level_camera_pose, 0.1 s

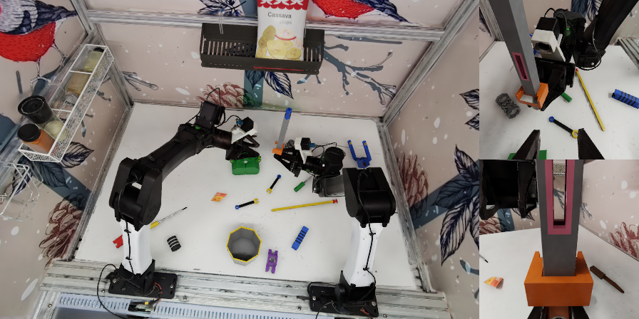R 148 803 521, -94 -1 33, 33 4 94, 16. L 60 731 490, 92 39 -7, -6 -4 -100, 32. Camera 935, 1 85 53, 100 -1 0
R537701380406499533533504594016 L515683373592539493494496400032

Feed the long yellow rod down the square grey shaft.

R547699382411499546546501589000 L521689368583555498501496400032
